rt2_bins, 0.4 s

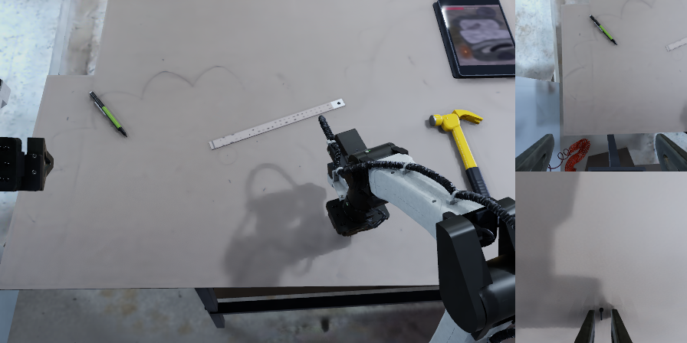R 285 -195 20, -8 -3 -100, 31 -95 0, 15. L 280 340 312, 47 0 -88, -3 -100 -1, 94. Camera -4 4 874, 44 -1 -90, 0 -100 2

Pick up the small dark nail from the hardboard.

0 126 128 128 128 128 128 217 128 128 128 128 128 128 0
